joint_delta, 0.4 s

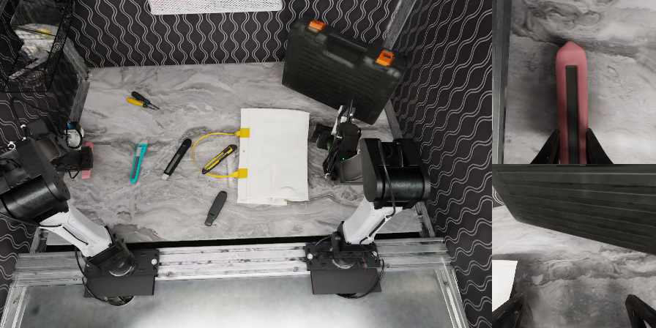R joints -2 96 23 48 5 12, 393 -329 65, 90 -10 -43, -18 -97 -16, 95. L joints 31 98 52 -22 8 24, 316 469 28, 38 7 -92, 11 -99 -3, 25. Camera -163 -41 885, 47 -1 -88, -3 -100 -1

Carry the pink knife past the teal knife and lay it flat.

L505511487513522508515
